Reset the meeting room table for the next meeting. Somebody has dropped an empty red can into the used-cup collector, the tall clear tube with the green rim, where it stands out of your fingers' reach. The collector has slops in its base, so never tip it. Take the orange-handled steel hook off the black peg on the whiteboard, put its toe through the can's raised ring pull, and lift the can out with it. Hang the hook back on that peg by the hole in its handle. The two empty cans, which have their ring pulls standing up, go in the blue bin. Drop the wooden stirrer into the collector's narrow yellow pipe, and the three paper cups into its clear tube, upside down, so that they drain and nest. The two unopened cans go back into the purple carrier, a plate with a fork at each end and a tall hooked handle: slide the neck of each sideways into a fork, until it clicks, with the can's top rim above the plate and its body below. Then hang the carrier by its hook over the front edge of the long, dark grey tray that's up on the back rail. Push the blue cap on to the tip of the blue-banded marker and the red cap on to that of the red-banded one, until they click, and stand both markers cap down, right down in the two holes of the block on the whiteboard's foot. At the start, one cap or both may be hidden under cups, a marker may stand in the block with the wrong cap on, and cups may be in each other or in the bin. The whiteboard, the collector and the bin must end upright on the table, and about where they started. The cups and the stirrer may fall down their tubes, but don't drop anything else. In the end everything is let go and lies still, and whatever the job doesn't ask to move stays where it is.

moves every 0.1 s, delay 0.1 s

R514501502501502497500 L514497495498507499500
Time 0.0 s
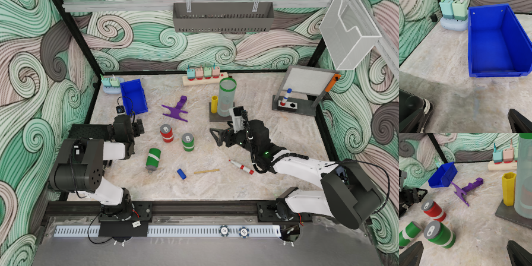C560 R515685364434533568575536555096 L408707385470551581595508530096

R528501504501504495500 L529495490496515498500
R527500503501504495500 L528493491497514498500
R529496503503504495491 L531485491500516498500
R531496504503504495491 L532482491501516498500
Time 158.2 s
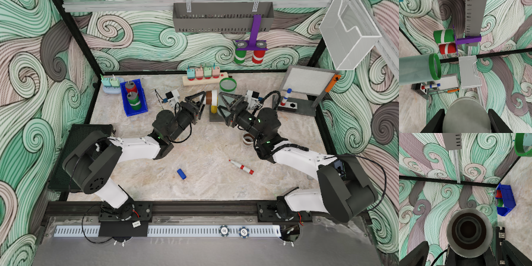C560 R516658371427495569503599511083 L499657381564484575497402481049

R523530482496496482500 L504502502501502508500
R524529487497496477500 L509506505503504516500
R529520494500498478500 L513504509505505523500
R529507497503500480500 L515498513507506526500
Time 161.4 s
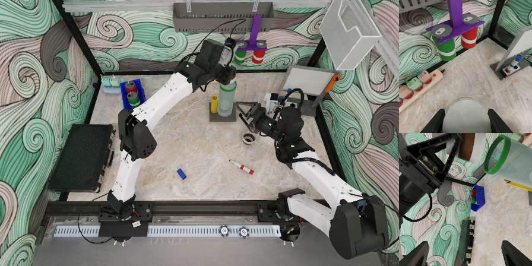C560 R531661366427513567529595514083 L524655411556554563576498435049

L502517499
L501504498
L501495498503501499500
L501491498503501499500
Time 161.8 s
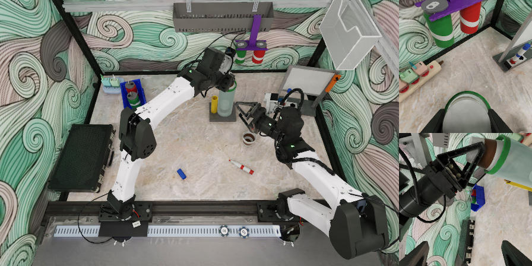C560 R531661366427513567529595514083 L524664410554558561575498434049

L502490499503501499500
L501494498
L501496498
L501495498
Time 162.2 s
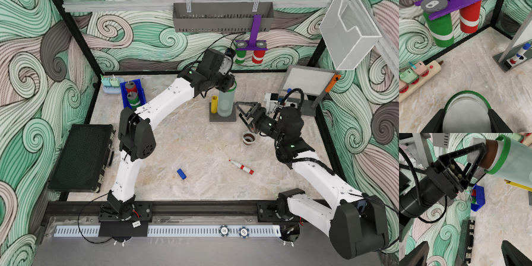C560 R531661366427513567529595514083 L524664410555558561575498434049

L502492499
L502491499
L501491499
L501492499
L501492498
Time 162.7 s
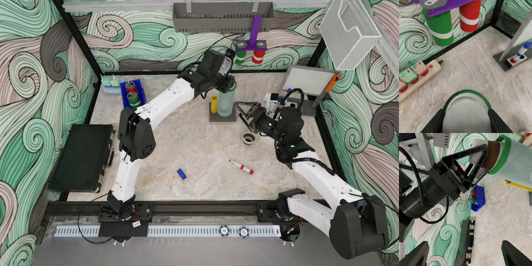C560 R531661366427513567529595514083 L524664410555557561575498434049

L501493499
L501496499
hold
hold
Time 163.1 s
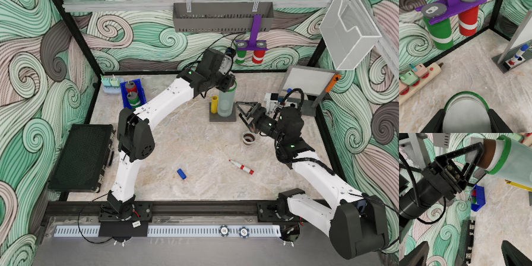C560 R531661366427513567529595514083 L524662410556556562575499434049

hold
hold
R504512498499500492500 L500501500499500500515
R507523496499500483500 L500501500499500500515
R511531494499500476500 L500501500499500500510
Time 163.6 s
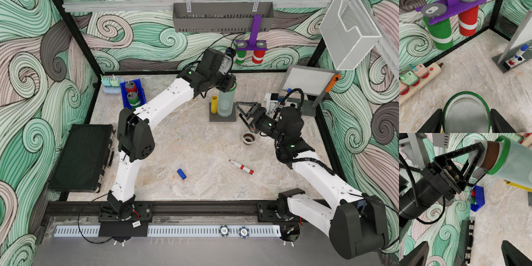C560 R531663366428516567533593514083 L524662410556556562575499434063

R514532492500500473500
R516528493501501472500 L495497494
R517525494502501472500 L490492488498500501500
R516524494502500471500 L484481482
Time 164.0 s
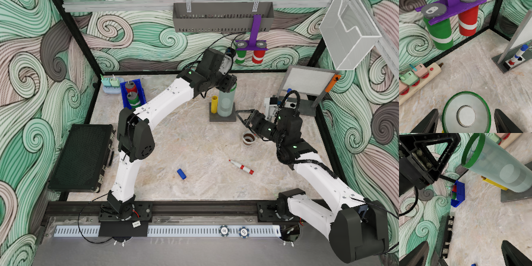C560 R535671364433531567552584513083 L524662410556556562575499434063

R516524494502500471500 L481472478500500500500
R517524493502500471500 L485480482
R518523493502500471500 L490494489
R517523493502500471496 L496509495497500502500
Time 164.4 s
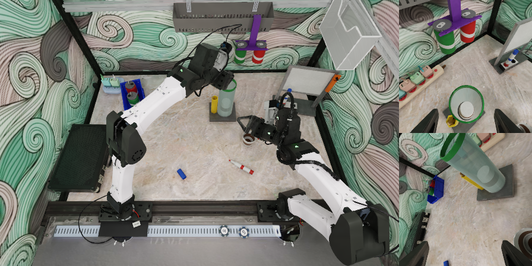C560 R540678363443546568572568514083 L519650405557552564575499434063

R517522493502500471495 L499519498495500504500
R517522493501500471500 L499519498495500504500
R518522493501501471500 L499517499496500503500
R519523493501501471500 L500514500497500503500
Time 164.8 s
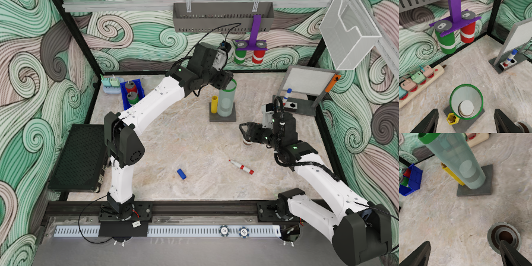C560 R544685361456557569587548515079 L519650404557553563575499434063

R520525493501501471500 L500513500497500502500
R520527492500502472500 L501511500
R519528491499502474500 L501510501
R517524492498502478500 L501509501
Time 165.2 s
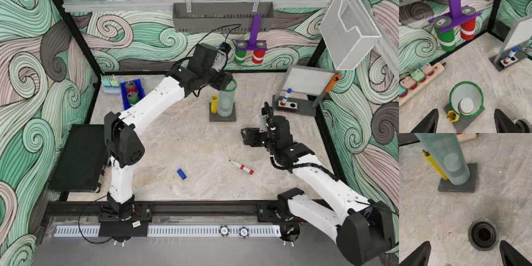C560 R547690360471564571595525516079 L518652403556554562575499434063

R514521492498501482500 L502508501
R511518492497500485500 L501505501
R507517491497499488500 L501502501
R506516492496499489500
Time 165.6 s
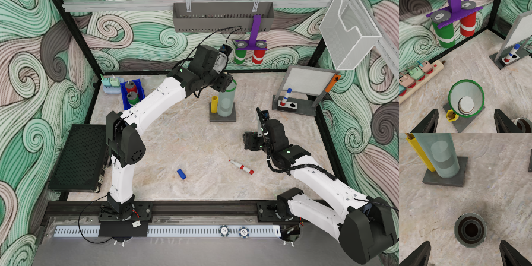C560 R550694359482567572598510515079 L519654404555556561575499434063

R505517491496499490500 L500497500
R505517491496499490500 L500497500
R504514491496499492500 L500497500
R504510493497499494500 L500497500
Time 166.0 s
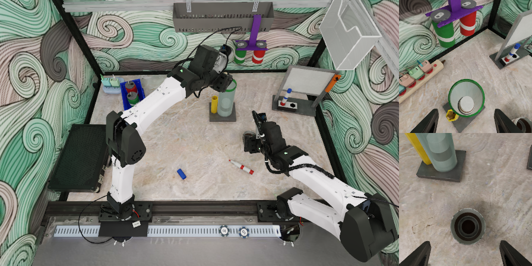C560 R550697358485569571599505516079 L519654404555556561575499434063

R504508495497499495500 L500497500
R504507495497499495500 L500497500
R504507495497499496500 L500497500
R504507494497500496500 L500497500
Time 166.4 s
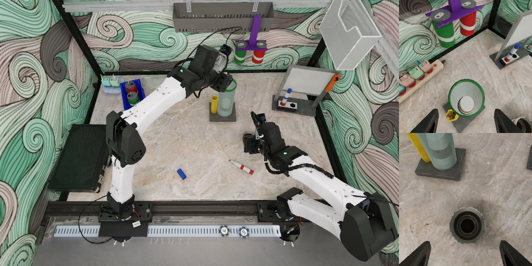C560 R550697358485570570599504517079 L519654404555556561575499434063

R503506495498500497500 L500497500
R503505496498500497500 L500497500
R501504497 L500498500
R500501499 L500498500
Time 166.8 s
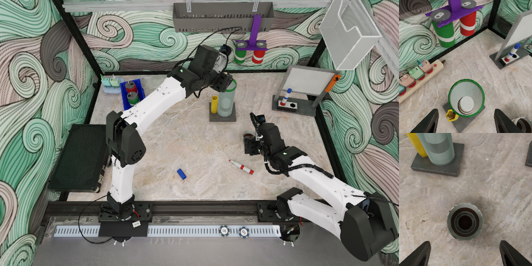C560 R551699356488571569599501517079 L519654404555556561575499434063

R499500499 L500497500
R500500500 L500498500
L500497500
L500498500
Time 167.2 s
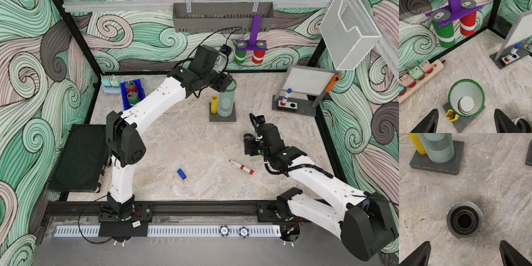C560 R551699356488572569599500517079 L519654404555556561575499434063

L500498500
L500498500
L500498500
L500498500
L500498500
L500498500
L500498500
L500498500
L500498500
L500498500
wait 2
R496503510503500502500 L495492503499499492500
R492506519506499503500 L489485506497499484500
R491513524506499503500 L479481509495497478500
R492514526505499503500 L469475512494496475500
R494515524503500502500 L467470511495496473500
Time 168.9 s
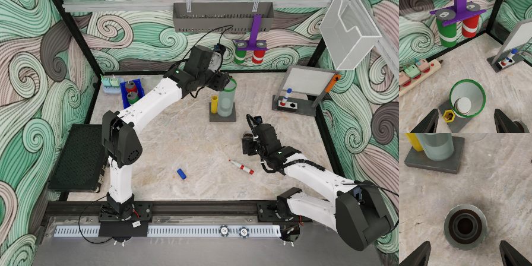C560 R550706360488572568599500517079 L513654406560551561577484438063

R496518522501500501500 L470470506495497472500
R496511515 L474475498495498471500
R496502510502499502500 L476479493494498471500
R496494507504499503500 L476483486494498472500
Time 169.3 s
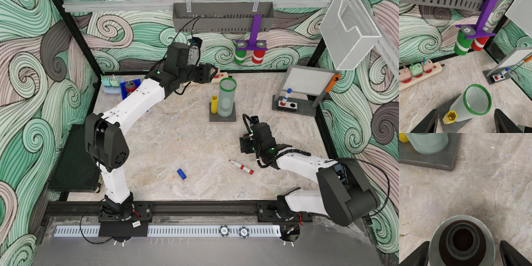C560 R550712364489573567599499516079 L502650408567539563574461445063

R497494505503499502500 L477483482495498471500
R498496503502499502495 L477484477495497471500
R498497502501499501495 L478483474496497470500
R498497502501500501494 L478484473496497471500
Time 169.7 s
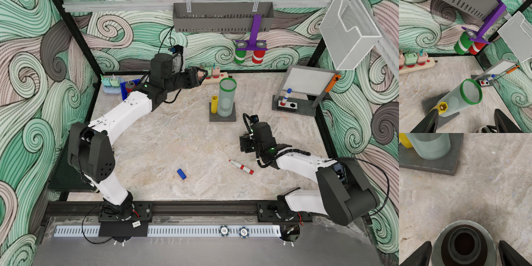C560 R549711365488572568599500517074 L494650401572527564564438454063

R499498501501500501494 L476485473496496471500
R499498501501500501494 L477486474496496471500
R499498501501500500494 L478488474496495471500
R500499500500500500494 L484490474497495471505
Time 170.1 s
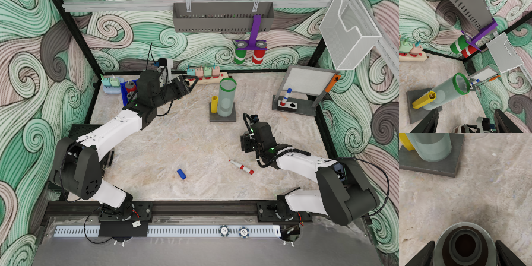C560 R549710365487571569599501517065 L487650392573512567548420463063

R500499500500500500494 L487492473497494472505
R500500500500500500494 L492493474497493471500
R500499500500500500494 L496494474497493471500
R503494493496500498494 L502495474496493470500
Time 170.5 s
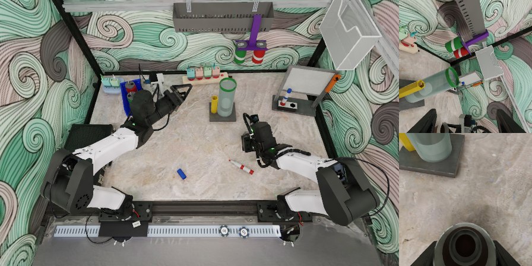C560 R549710365487571569599501517059 L485653382571498571527408471068

R506489487492500496495 L503497474496492470500
R502475490493500499495 L506502475495493475500
R497465497496500502507 L507508477495495481500
R495464499498500504500 L507512481495497486500
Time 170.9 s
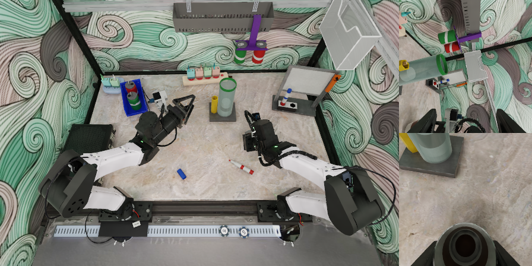C560 R549702364487572568598501518059 L490656372567488573506403478068

R490466501498501509500 L503510490497497491500
R486466503498501514500 L499509498497497495500
R486471504498501515500 L496505502499497497500
R483474504498502518500 L496506502
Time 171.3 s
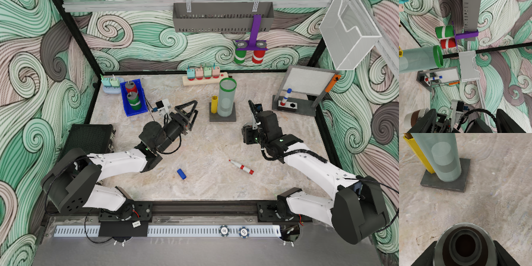C560 R546691366480569569598511518059 L491656369565483574498402480068

R481478504497502522500 L498508502
R477477505497502525500 L498511502498498502500
R476474508498502527500 L499510501498499502500
R474470510499502529500 L499506500
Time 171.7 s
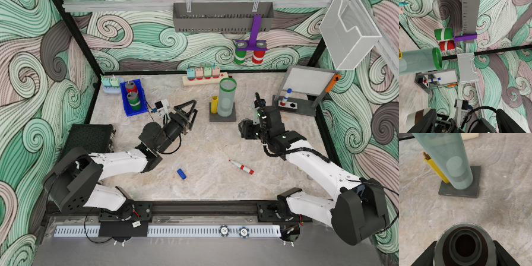C560 R541687367468566568594530515059 L491657370564483575498402480068

R473468512500502530500 L500504500
R472467513500502530500 L501503500
R471466513501502530500 L501502500
R471465514501501531500
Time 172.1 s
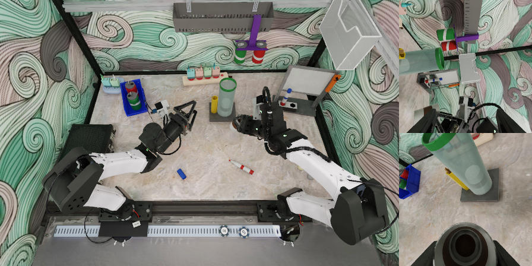C560 R535681369454557568583554512059 L491658370564484575498402481068

R471464513501501531500
R472464513501501531500
R473465512501501531500
R473466511501501530500
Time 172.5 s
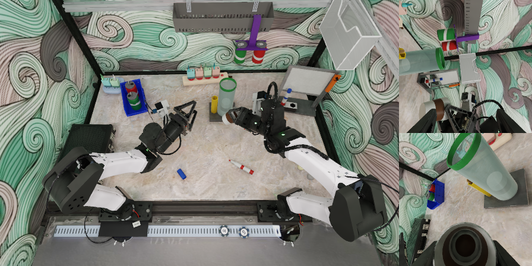C560 R528673372442542570566575509059 L491658370564484575498402481068

R473468509501500530500
R473471507500500530500
R475473507500500530500
R475472507500500530500
